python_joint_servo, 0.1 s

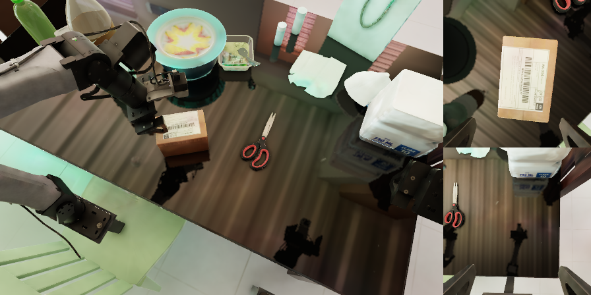R joints -13 77 98 -84 -6 -11, 278 -354 307, 46 1 -89, 0 -100 -1, 92. L joints -19 84 71 -58 11 31, 297 181 157, 24 -26 -94, -77 -63 -2, 92. Camera 54 -98 712, 37 17 -92, 42 -91 0
right.servo_j([-0.224, 1.339, 1.708, -1.460, -0.098, -0.198])
right.gripper.move(0.092)
left.servo_j([-0.324, 1.470, 1.241, -1.008, 0.189, 0.533])
left.gripper.move(0.092)

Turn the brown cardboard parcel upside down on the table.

left.servo_j([-0.347, 1.494, 1.224, -0.973, 0.222, 0.570])
